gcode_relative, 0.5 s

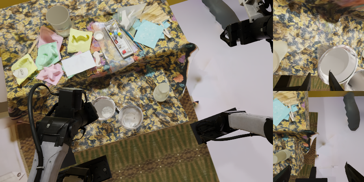R 278 -357 324, 48 0 -88, -2 -100 -1, 92. L 220 192 152, 25 -19 -95, 12 -97 23, 30. Camera 68 59 848, 24 -9 -97, -33 -94 0

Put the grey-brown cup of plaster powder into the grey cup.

T2 G91 G1 X-0.7 Y-2.8 Z-14.6 A0.0 B0.0 C0.0 S30.3
